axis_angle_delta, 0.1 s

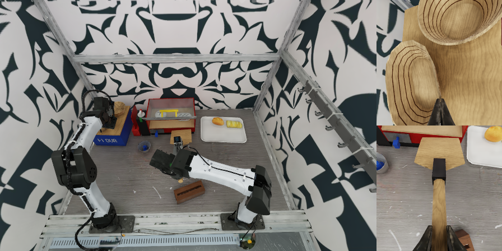R 224 -18 207, 62 -2 -78, 5 -100 6, 19. L 478 405 180, 52 35 -78, 0 -91 -41, 2. Camera -120 -47 884, 63 -1 -78, -2 -100 0

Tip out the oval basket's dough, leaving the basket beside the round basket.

right position: -1.3 0.3 0.2; rotation: 0.98 -0.15 -0.11 4.1; gripper: 0.0
left position: 0.0 0.0 0.0; gripper: 0.0
